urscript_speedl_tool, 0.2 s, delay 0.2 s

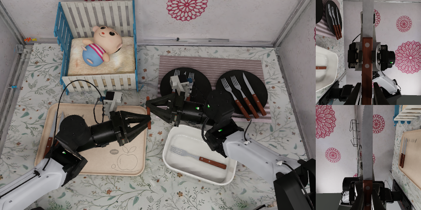R -4 608 309, -98 1 19, 1 100 -1, 13. L -16 607 260, 94 1 33, 1 -100 2, 20. Camera 858, 2 89 45, 100 -3 0

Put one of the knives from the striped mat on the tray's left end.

speedl(in_tool([0.000, 0.000, 0.000, 0.00, 0.00, 0.00]), a=5) # right
rq_move(163) # right
speedl(in_tool([0.000, 0.000, 0.000, 0.00, 0.00, 0.00]), a=5) # left
rq_move(255) # left
